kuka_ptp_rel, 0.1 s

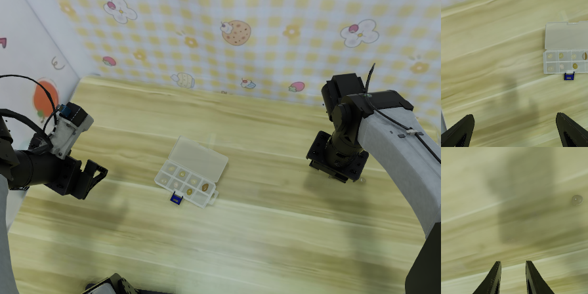R joints 12 102 75 -64 -1 37, 310 -159 79, -2 1 -100, -42 -91 -1, 29. L joints 37 74 64 -65 24 56, 250 329 169, 43 -19 -88, -38 -92 1, 92. Camera 61 10 723, 40 9 -91, 11 -99 -5

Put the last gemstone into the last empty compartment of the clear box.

R: PTP_REL {A1 -2.63, A2 0.15, A3 0.33, A4 -0.24, A5 -0.01, A6 -2.66}
R: GRIP(29.6)
L: GRIP(91.8)
